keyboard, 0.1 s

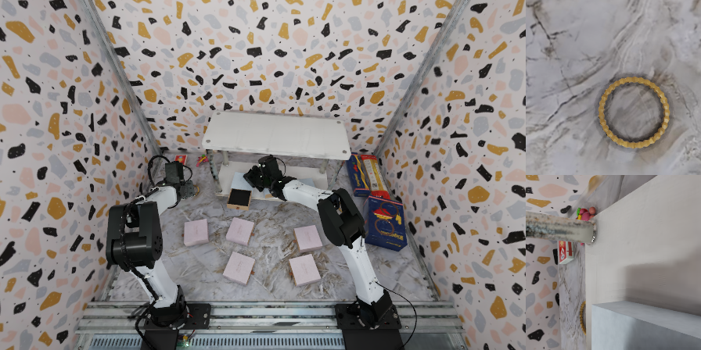R -59 759 627, -65 50 58, 55 83 -9, 1. L -320 784 567, -17 78 60, 96 0 28, 39. Camera 870, 1 77 64, 100 -2 0

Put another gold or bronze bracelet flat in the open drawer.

L> a2 f2 w1
